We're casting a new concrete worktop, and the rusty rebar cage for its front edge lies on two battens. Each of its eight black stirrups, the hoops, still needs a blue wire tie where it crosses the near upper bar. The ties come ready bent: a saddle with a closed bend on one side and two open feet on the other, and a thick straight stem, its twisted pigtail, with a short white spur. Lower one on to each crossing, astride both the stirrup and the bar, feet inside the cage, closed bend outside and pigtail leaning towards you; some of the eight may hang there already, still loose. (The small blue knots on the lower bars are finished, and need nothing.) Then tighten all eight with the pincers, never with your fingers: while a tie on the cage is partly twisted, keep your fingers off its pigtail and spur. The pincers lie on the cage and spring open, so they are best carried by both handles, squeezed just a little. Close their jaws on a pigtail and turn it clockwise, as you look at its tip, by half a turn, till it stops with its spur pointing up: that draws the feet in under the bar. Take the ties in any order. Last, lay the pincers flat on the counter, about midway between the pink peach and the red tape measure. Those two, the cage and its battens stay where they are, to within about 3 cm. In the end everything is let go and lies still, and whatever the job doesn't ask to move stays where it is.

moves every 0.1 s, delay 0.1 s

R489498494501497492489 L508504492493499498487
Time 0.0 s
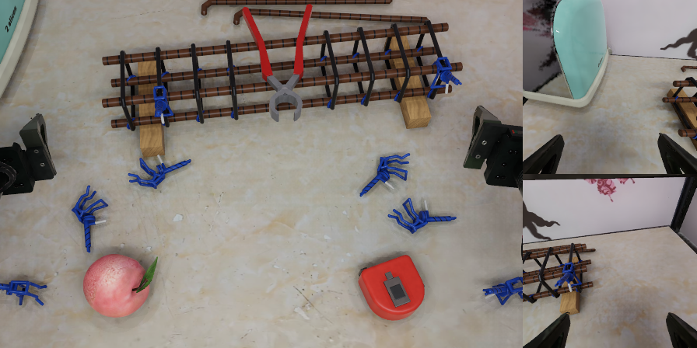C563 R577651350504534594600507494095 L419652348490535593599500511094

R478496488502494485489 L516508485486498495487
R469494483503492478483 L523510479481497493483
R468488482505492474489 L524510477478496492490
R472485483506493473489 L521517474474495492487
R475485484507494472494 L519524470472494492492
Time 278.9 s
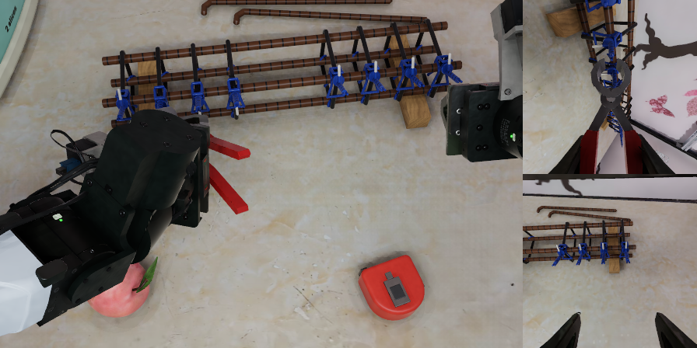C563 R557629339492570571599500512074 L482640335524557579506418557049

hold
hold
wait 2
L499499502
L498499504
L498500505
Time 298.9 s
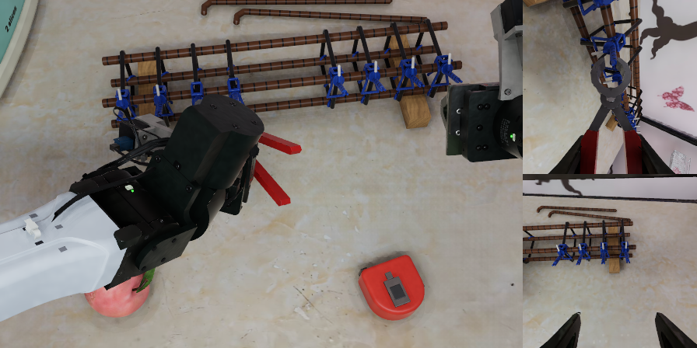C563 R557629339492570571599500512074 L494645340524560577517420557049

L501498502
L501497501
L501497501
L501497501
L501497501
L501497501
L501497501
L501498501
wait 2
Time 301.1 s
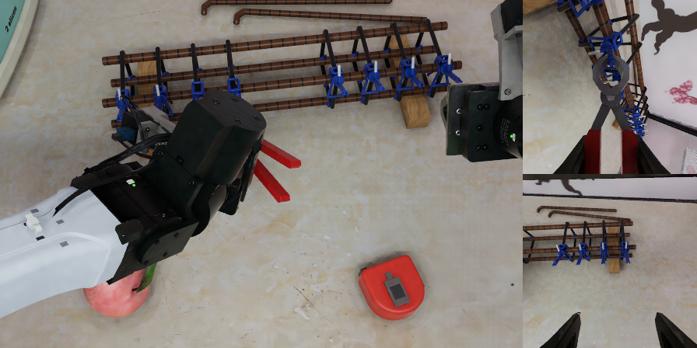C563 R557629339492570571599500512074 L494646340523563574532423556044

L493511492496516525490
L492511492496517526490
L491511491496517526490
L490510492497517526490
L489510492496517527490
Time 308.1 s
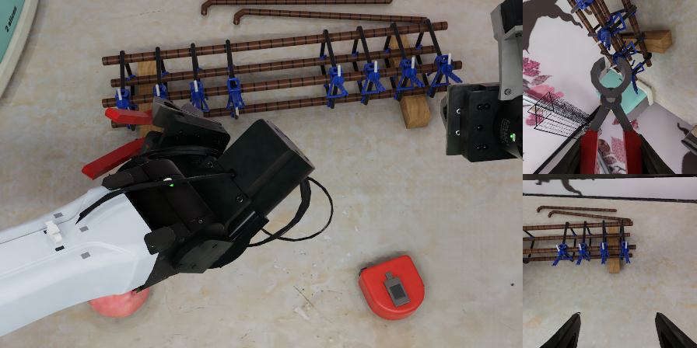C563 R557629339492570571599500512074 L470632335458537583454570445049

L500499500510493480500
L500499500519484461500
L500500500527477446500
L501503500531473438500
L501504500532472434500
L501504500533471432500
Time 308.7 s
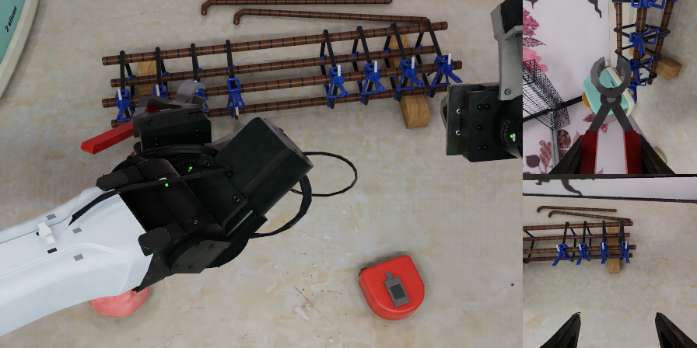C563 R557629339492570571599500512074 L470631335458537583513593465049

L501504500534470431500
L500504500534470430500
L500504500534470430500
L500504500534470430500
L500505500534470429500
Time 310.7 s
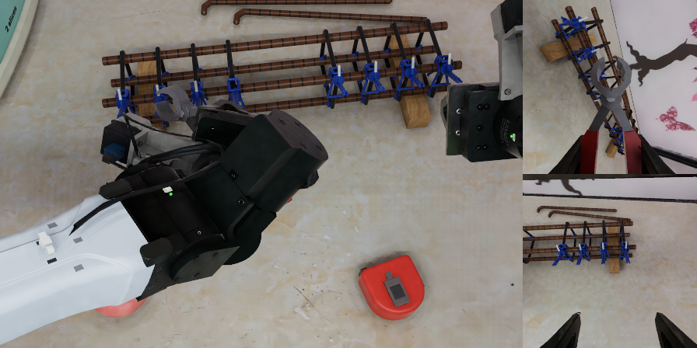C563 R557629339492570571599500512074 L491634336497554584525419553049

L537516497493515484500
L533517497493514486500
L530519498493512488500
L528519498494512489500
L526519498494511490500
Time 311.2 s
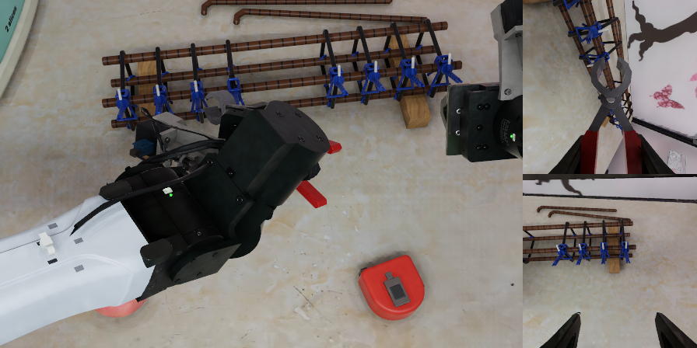C563 R557629339492570571599500512074 L502634335517557581517418554049

L521521498495509493500
L515523501495507496500
L510524504496505498500
L507525507496505499500
L505524509497504500500
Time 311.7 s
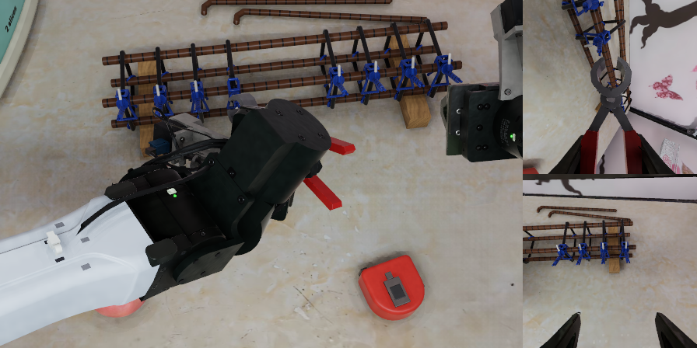C563 R557629339492570571599500512074 L505635336524557579514418555049

L504523508497504500500
L505522505497504501500
L506520502497505501500
L506519501497505501500
L505518501497505501500
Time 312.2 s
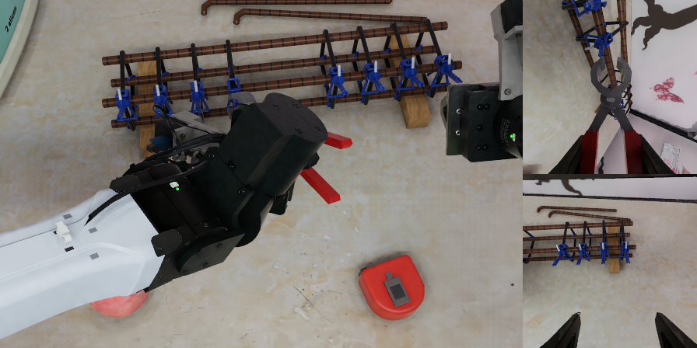C563 R557629339492570571599500512074 L505637337524557578513418556049

L505518501498505501500
L505518501498505501500
L504516501498504501500
L503510500498503501500
L502502500
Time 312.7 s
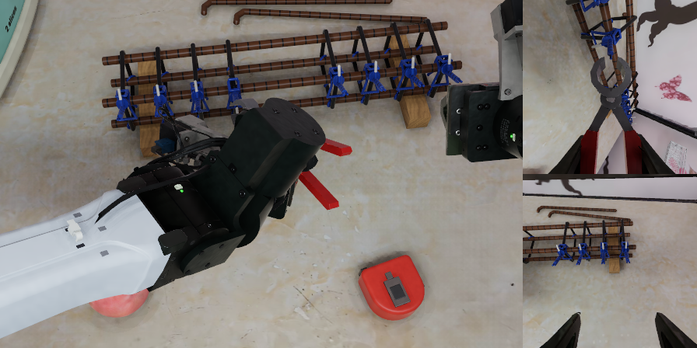C563 R557629339492570571599500512074 L506642337526559576516420557049

L501498500
hold
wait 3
L499499502
L499498504
L499499505
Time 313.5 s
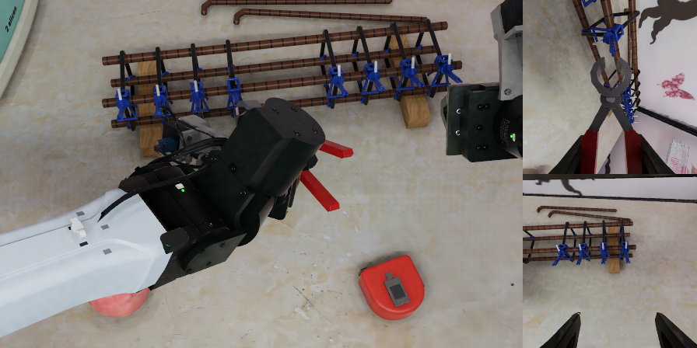C563 R557629339492570571599500512074 L506641338527559576516420557049

L500499505
L501500504
L502501504
L503501504
L503501504
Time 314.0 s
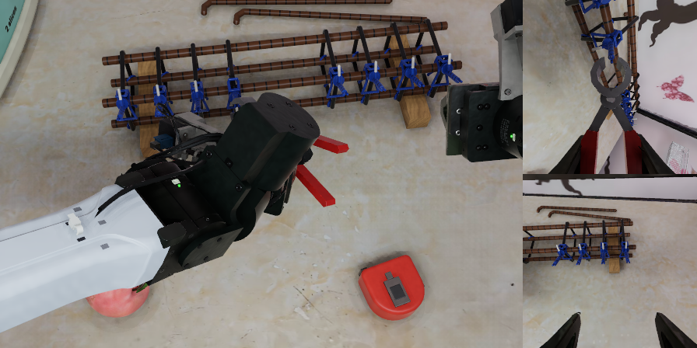C563 R557629339492570571599500512074 L505642339526560576516420557049

L503501504
L503500505
L503500505
L503500505
L504501505
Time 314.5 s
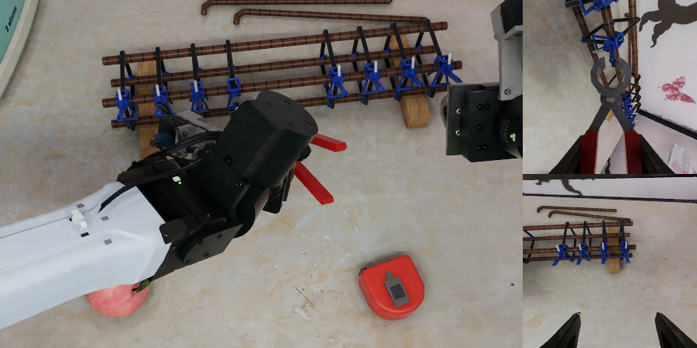C563 R557629339492570571599500512074 L505643340526560576517420558049

L504501506
L503502507
L503503508
L503502506
L504501504
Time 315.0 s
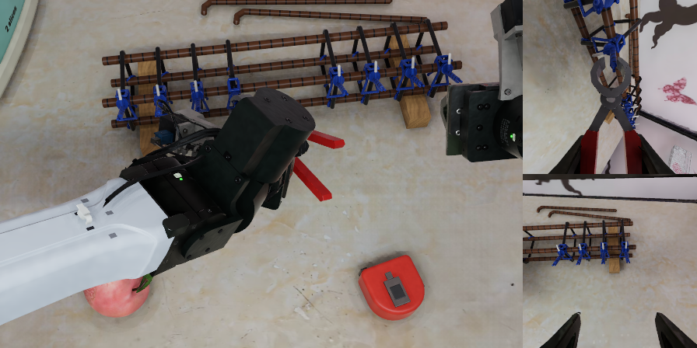C563 R557629339492570571599500512074 L505644342526560576516420558049

L504499502
L504499502
L504499502
L503499502
L503499502
L503498501
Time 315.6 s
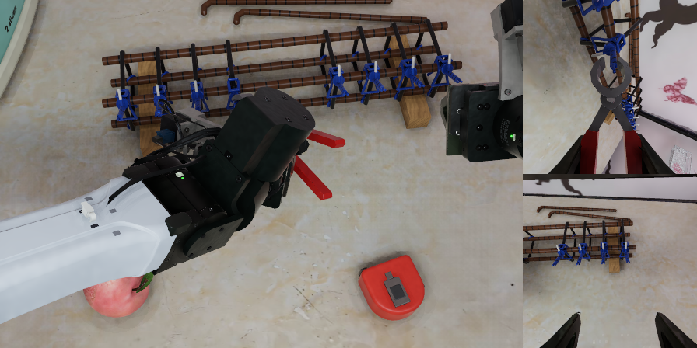C563 R557629339492570571599500512074 L505645342527560576517420557049

L502498501
L501498500
hold
hold
L500499500501500499490
hold
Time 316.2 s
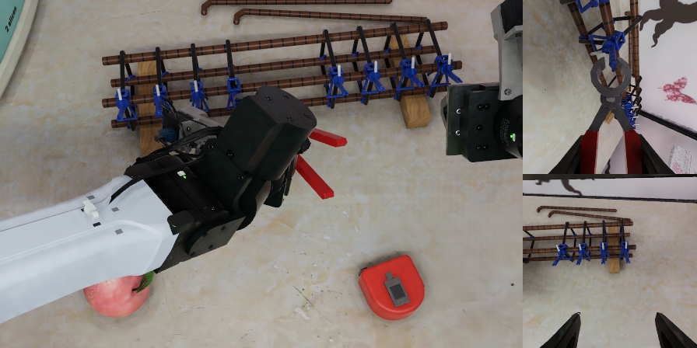C563 R557629339492570571599500512074 L506645342527560576517420557047

L500499500500500500487
L499500499500500500491
L499500499500500500491
L499500499500500500491
L499503497499504507490
L498506495498509514490
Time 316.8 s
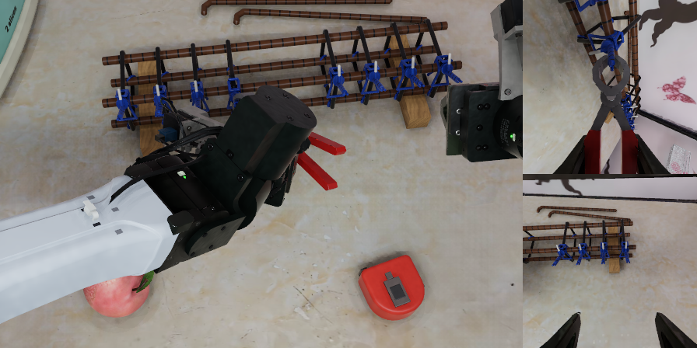C563 R557629339492570571599500512074 L506645342527560575519420557044

L496508494497513520490
L496510493497515523490
L494511493497516525490
L493513493496516526490
L492513493496517527490
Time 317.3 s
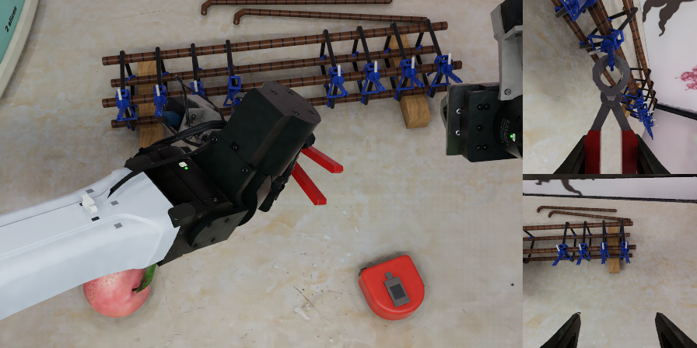C563 R557629339492570571599500512074 L505647340524567570544428554044

L491512494496517527490
L490512494496517527490
L489511494496517527490
L488510494496517527490
L487509495496517527490
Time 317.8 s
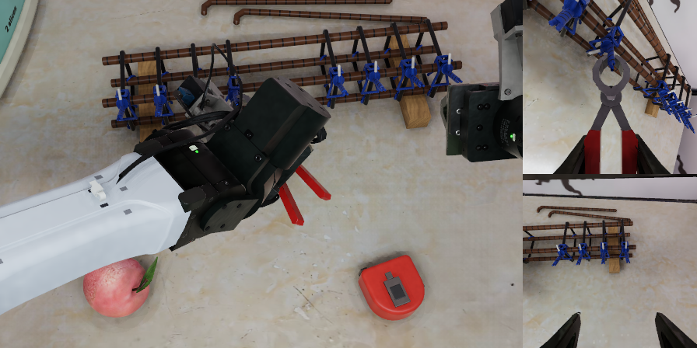C563 R557629339492570571599500512074 L502650338516577562575450543044

L487509495497517527490
L486508496497517528490
L485507496497517528490
L484507497497517529490
L484506497497517529490
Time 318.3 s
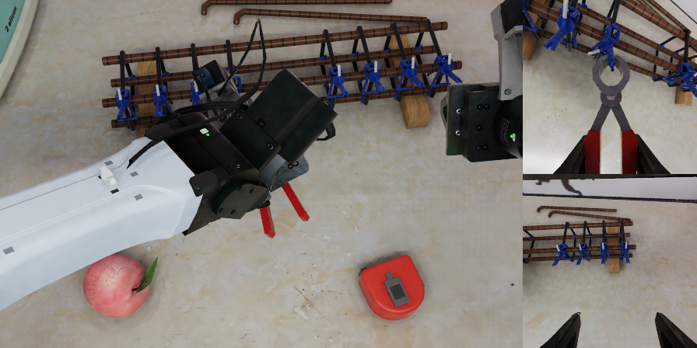C563 R557629339492570571599500512074 L499651336506582557591472530044

L483505497497518529490
L483504498497518529490
L483503498498517529490
L483502499498517529490
L483501500498517529490
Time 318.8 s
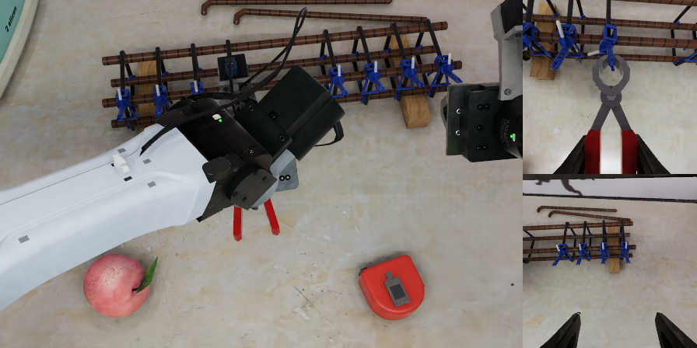C563 R557629339492570571599500512074 L495652335494584554599501511044

L482501500498517530490
L482500500497517530490
L482500499497517530490
L482499499497517531490
L482499499497517531490
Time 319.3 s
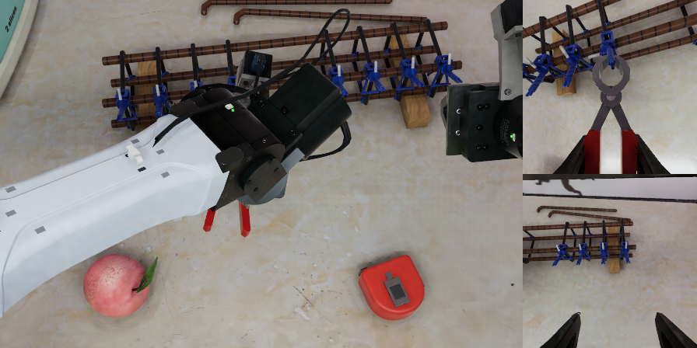C563 R557629339492570571599500512074 L490651336481581555595528491044

L483498499496517531490
L483497500496517531490
L483496500496517531490
L483496500496517532490
L484495500496517532490
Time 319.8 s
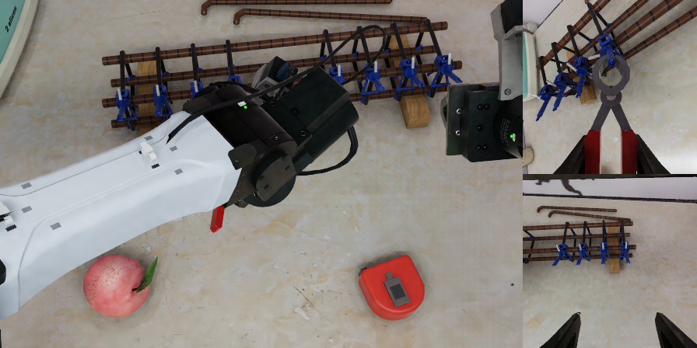C563 R557629339492570571599500512074 L487649337470576558580553472044

L484494501496517532490
L485493502496517532490
L485492502496517533490
L486492503497516533490
L487491503497516533490
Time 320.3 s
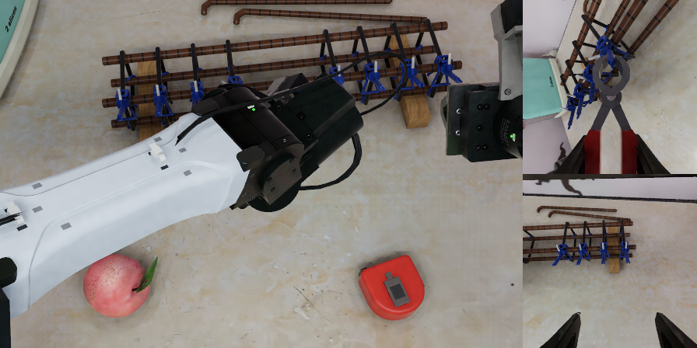C563 R557629339492570571599500512074 L484647339462568563553572455044

L488490504497516533490
L489490504497516533490
L489489504497516533490
L491489505498516533490
L491489505499516533490
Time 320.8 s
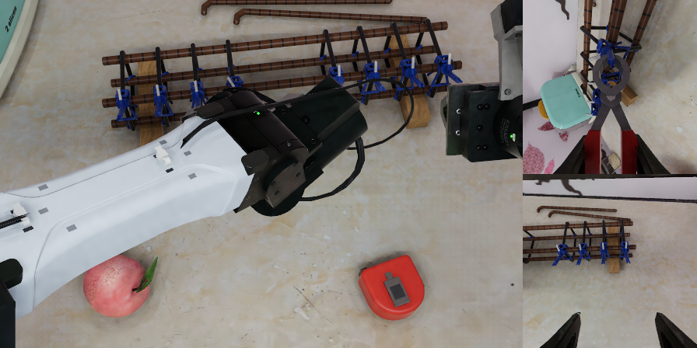C563 R557629339492570571599500512074 L482643341456558569520581445044

L493490505499516532490
L494489505498516531490
L496489505497516529490
L497489505497516529490
L498489505497516529490
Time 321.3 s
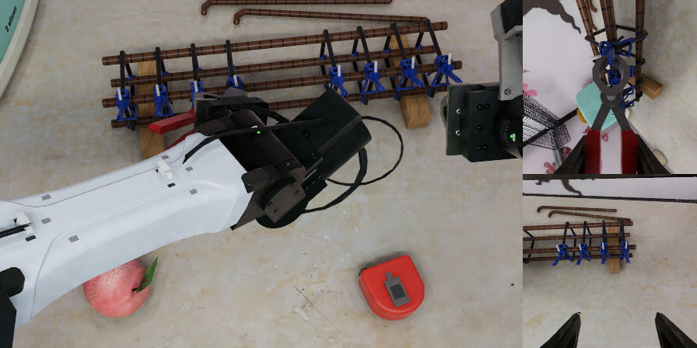C563 R557629339492570571599500512074 L482639343456543579478580444044

L499490505497515529490
L499492503497511523490
L498495501498506516490
L497498499499503510514
L496500498500501506500
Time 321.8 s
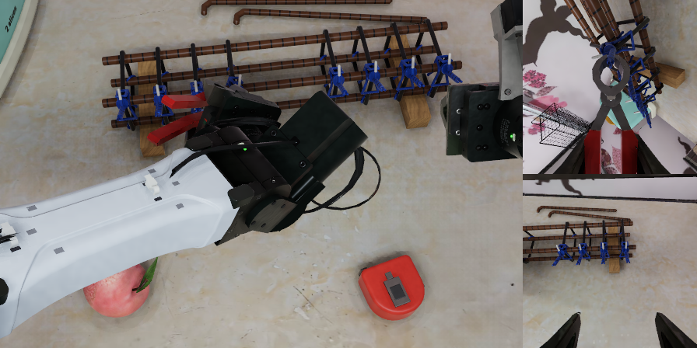C563 R557629339492570571599500512074 L483637345458537583457572446047

L495500497500500504496
L494499496500499504488
L494498496501499503493
L495498497501499503500
L495497498
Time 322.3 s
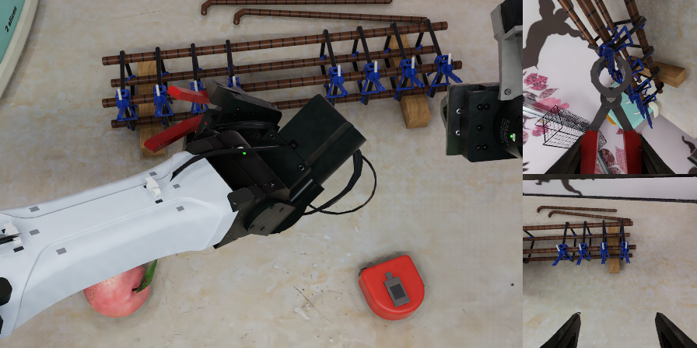C563 R557629339492570571599500512074 L482639345457537583454570445049

L497494499
L499491492
L501487486
L502483477
L505480472
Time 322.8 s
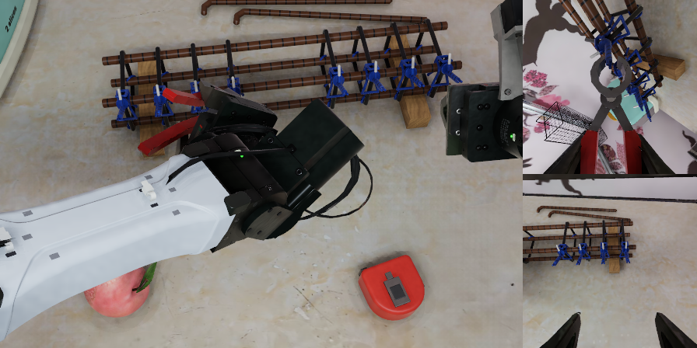C563 R557629339492570571599500512074 L481636342456535583453569446049

L505483479
L502488488
L498494496
L499496499
L500496500
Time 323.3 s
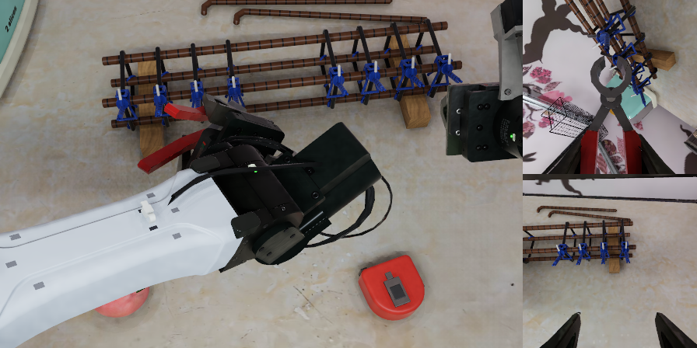C563 R557629339492570571599500512074 L482633336457535583452569446049

L501496500
L501496501
L501497501
hold
hold
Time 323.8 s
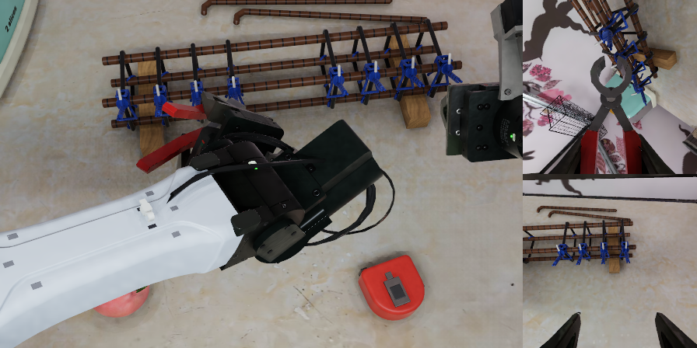C563 R557629339492570571599500512074 L482632336456535583454570446049

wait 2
L501501500510492480500
L500501500520483460500
L500501500529476444500
L501501500533473435500
L501502500536471431500
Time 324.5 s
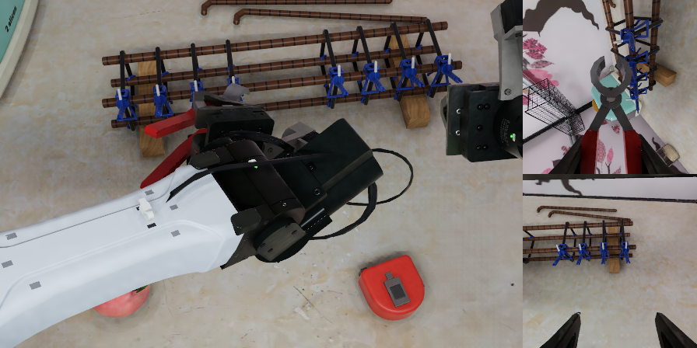C563 R557629339492570571599500512074 L483631336456535583498592460049

L500502500537471429500
L500502500537470428500
L500502500537470428500
L500502500538470427500
L500502500538470427500
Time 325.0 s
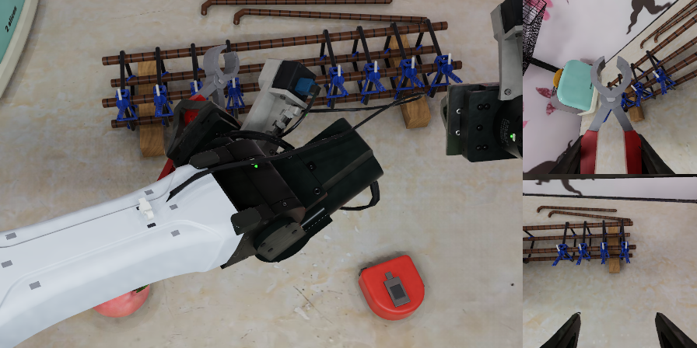C563 R557629339492570571599500512074 L483631337456536583580557518049

L504514491523478444500
L509526481508487462500
L510534475496496477500
L513542469488501485500
L511548466484503489500
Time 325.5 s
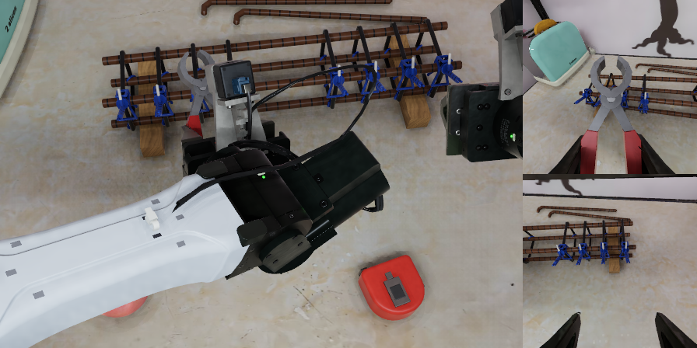C563 R557629339492570571599500512074 L487635332462542582592515535049

L509546467483504491500
L509548466482504492500
L510547465481505491500
L511543466482505491500
L511544465482505491500
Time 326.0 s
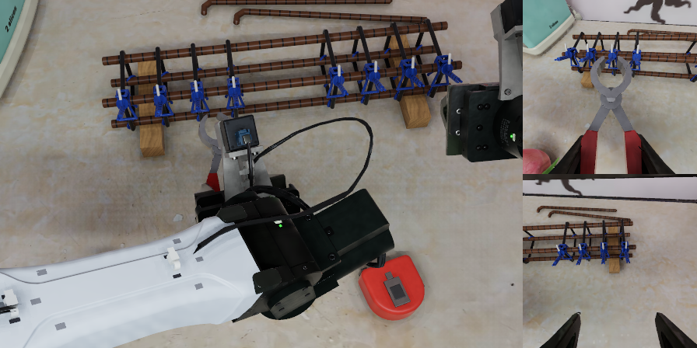C563 R557629339492570571599500512074 L491649321470559575595511529049

L513542466482505491500
L512541467483505491500
L508532474486504493500
L506529477488503494500
L506525479489503495500
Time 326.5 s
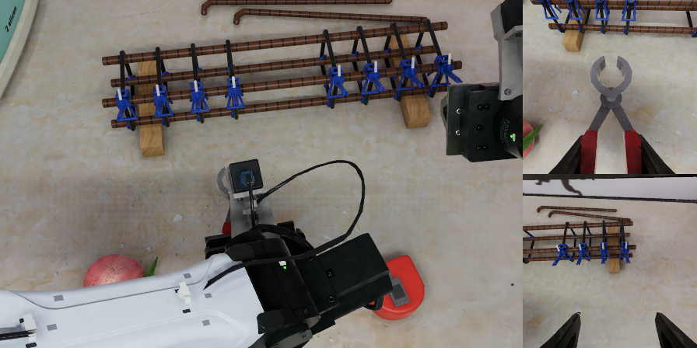C563 R557629339492570571599500512074 L495660312480572567597505524049

L505524479489503496500
L504523480490503497500
L502522482491503497500
L501521483491503498500
L500520484491503499500
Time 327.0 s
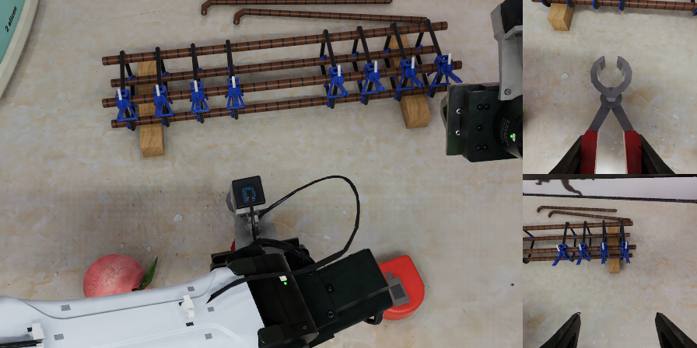C563 R557629339492570571599500512074 L497664309485576563598501522049

L501518485492503499500
L501518484492503499500
L499518485493503500500
L498516486493502500500
L497514489494502501500
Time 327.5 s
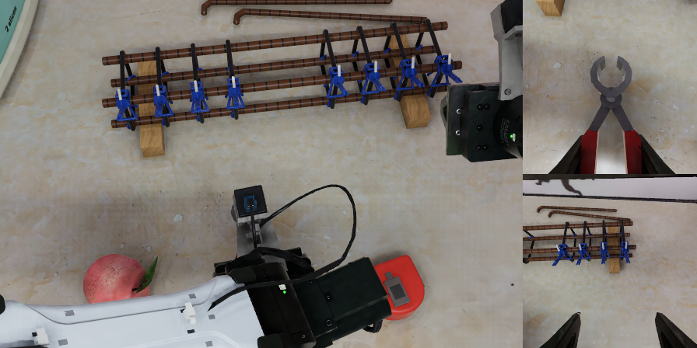C563 R557629339492570571599500512074 L499666307488579561598499521049

L497512490494502501500
L496512490495502502500
L496512490495502502500
L496510492495502502500
L498507494497501501500
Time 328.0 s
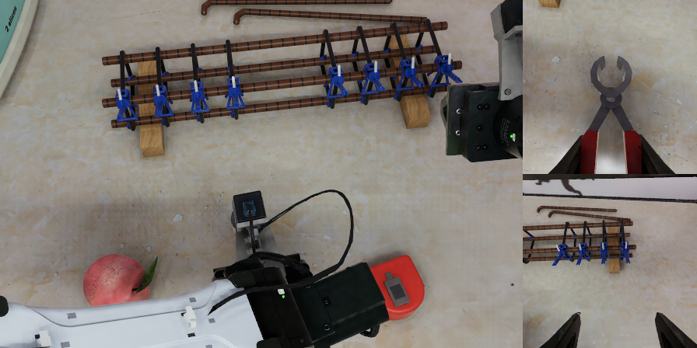C563 R557629339492570571599500512074 L498668305488581558598500520049

L499504497
L499502499
hold
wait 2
L499510501
L500520500
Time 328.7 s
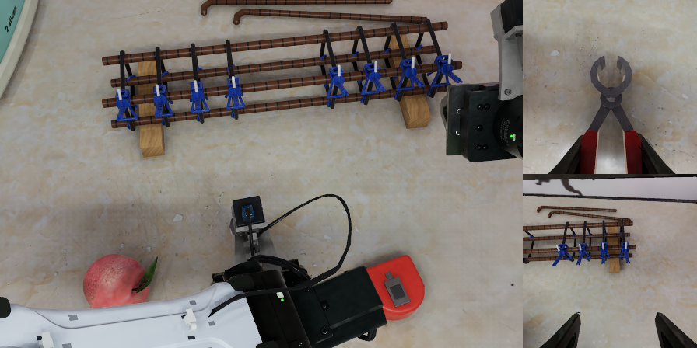C563 R557629339492570571599500512074 L498669304488581557598500520049

L499521500
L500519501
L502514501
L503512502
L501510501
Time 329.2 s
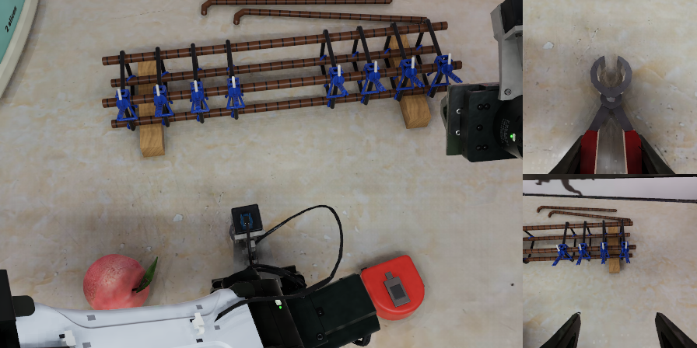C563 R557629339492570571599500512074 L498674304489581557598500520049

L499509500
L499507500499500502524
L499506500499500502524
L499506500499500502512
L499506500
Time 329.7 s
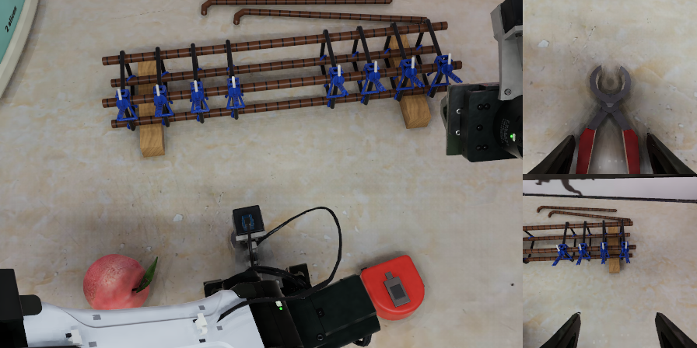C563 R557629339492570571599500512074 L498675304489581557598499520072

L499505500
L500504500
L500483500
L501464500
L502448496
